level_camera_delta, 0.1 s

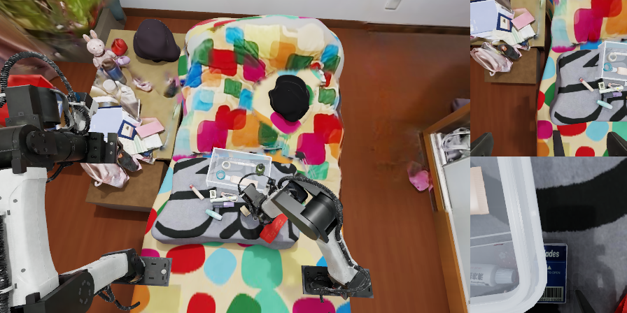R 130 997 227, 11 95 30, 95 -1 -31, 38. L -322 539 267, 3 89 45, 100 0 -6, 94. Camera 1016, 1 91 41, 100 -1 0

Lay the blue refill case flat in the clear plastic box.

R500501502500500500499 L500500500
